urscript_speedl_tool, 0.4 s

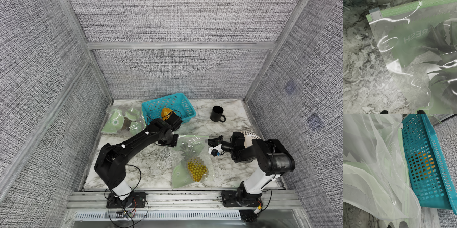R 223 810 433, -86 26 43, 1 -85 53, 5. L -7 745 384, 15 97 18, 97 -11 -22, 27. Camera 887, 0 78 63, 100 0 0

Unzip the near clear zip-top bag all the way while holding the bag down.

speedl(in_tool([0.000, 0.000, -0.001, 0.00, 0.01, 0.01]), a=5) # right
rq_move(255) # right
speedl(in_tool([0.074, -0.044, 0.028, 0.01, 0.06, -0.33]), a=5) # left
rq_move(170) # left
